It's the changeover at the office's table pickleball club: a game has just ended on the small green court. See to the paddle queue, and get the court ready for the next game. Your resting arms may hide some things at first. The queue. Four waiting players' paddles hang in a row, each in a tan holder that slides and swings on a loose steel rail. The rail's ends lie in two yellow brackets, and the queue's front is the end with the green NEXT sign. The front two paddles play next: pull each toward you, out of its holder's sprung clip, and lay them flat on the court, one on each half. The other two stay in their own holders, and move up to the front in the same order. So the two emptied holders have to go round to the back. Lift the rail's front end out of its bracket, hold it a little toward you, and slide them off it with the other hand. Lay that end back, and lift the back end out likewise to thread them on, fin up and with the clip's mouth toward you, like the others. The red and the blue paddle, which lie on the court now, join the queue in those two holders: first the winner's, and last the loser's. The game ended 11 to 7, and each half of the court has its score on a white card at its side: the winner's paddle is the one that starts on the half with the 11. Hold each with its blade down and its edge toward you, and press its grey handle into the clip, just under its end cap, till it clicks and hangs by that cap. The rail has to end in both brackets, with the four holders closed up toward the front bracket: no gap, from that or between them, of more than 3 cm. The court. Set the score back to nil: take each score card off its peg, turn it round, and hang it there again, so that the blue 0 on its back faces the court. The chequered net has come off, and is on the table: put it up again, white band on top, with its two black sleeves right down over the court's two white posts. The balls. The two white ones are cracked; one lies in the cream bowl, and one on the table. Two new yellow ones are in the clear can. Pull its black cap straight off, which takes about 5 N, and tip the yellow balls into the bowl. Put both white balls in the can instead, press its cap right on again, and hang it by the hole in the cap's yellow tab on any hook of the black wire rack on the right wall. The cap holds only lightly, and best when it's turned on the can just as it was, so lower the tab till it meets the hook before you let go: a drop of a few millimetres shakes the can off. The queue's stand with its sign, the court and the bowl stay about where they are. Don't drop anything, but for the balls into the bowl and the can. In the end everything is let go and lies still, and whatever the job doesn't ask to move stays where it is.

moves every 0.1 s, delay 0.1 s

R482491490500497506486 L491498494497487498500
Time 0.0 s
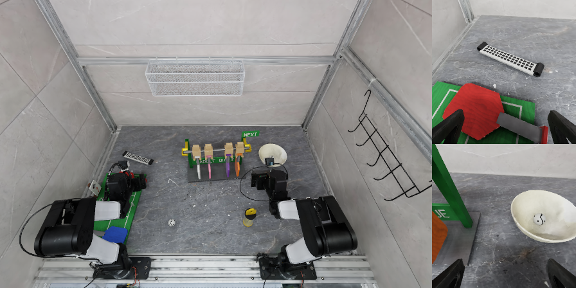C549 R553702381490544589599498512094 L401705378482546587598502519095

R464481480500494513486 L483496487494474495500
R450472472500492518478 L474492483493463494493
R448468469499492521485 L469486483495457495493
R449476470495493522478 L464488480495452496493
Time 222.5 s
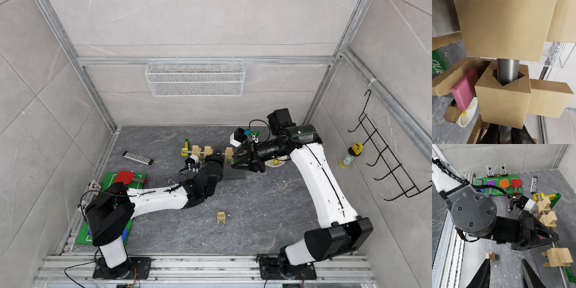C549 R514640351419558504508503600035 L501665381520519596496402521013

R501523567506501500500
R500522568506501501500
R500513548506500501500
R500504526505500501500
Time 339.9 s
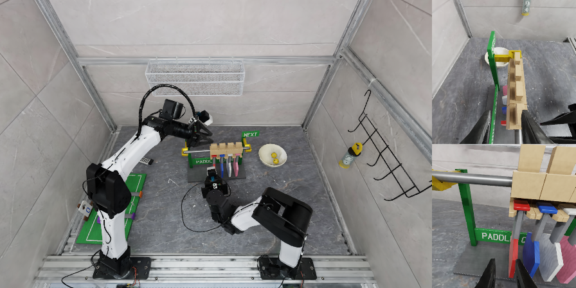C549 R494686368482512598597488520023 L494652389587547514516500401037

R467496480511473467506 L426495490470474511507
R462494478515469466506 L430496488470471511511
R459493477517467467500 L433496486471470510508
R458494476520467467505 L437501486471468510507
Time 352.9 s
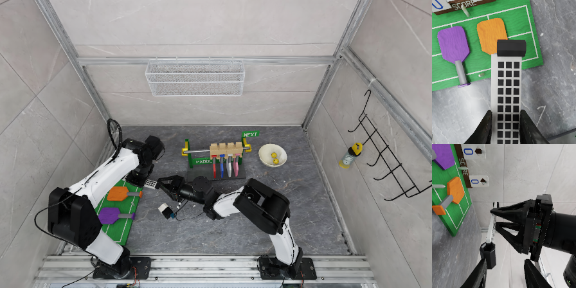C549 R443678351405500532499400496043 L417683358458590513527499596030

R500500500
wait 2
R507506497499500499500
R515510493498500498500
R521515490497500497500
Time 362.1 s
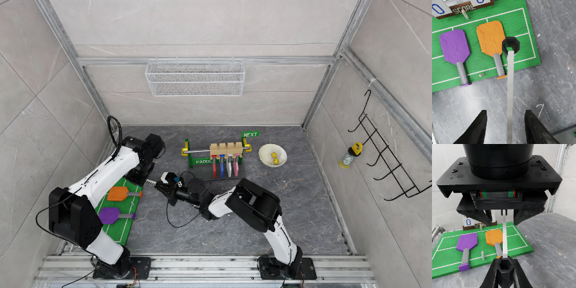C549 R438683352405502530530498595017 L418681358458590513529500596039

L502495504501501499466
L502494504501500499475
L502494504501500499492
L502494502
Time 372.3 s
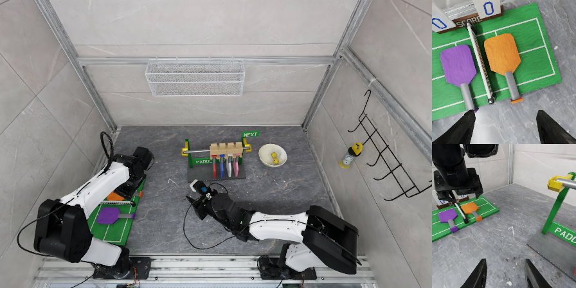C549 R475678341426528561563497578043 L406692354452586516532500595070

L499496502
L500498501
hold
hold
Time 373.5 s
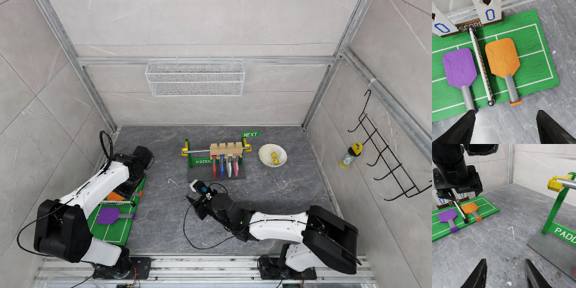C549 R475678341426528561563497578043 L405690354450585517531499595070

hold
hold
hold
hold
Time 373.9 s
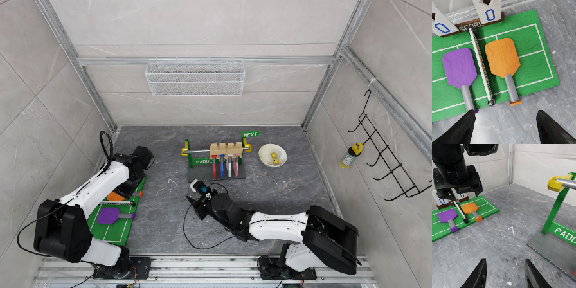C549 R475678341426528561563497578043 L405690354450585517531499595070

done
